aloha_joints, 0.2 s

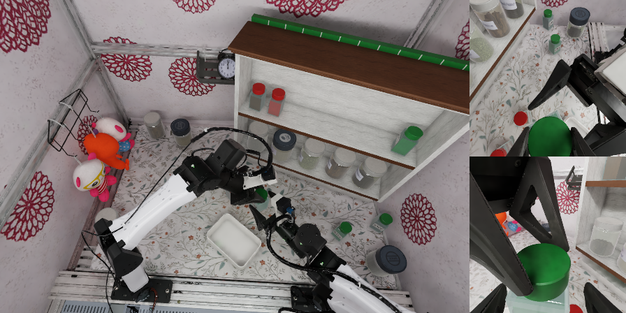R joints 46 46 24 18 5 2, 235 -82 268, 76 65 -3, 65 -76 -1, 74. L joints -46 101 109 -58 29 29, 240 -72 309, 4 -74 -67, -100 -5 -1, 41. Camera -91 -3 982, 57 2 -82, 5 -100 1
[-0.803, 1.755, 1.901, -1.013, 0.506, 0.514, 0.43, 0.797, 0.795, 0.425, 0.322, 0.094, 0.041, 0.79]

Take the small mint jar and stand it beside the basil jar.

[-0.803, 1.755, 1.901, -1.013, 0.506, 0.514, 0.30, 0.787, 0.807, 0.409, 0.336, 0.067, 0.034, 0.79]
